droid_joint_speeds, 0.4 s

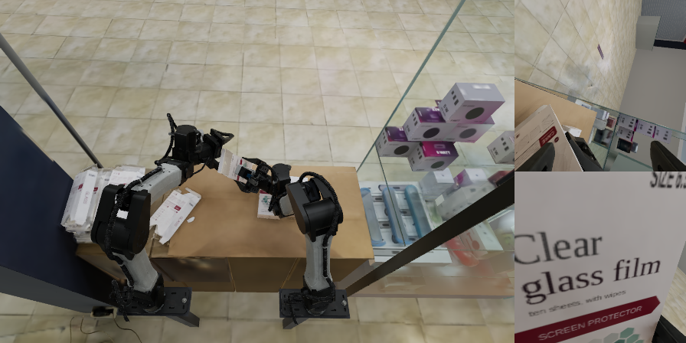R joints 18 117 44 62 -36 -38, 423 -1 93, 57 81 -15, 74 -43 52, 77. L joints -13 103 65 10 31 -79, 467 42 170, 62 -68 -40, 33 -24 91, 78. Camera -129 -47 943, 54 -1 -84, 1 -100 2

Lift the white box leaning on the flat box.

[-0.09, -0.30, -0.08, -0.29, -0.13, -0.03, 0.20, 0.11, -0.04, -0.03, -0.07, 0.29, 0.09, 0.16]
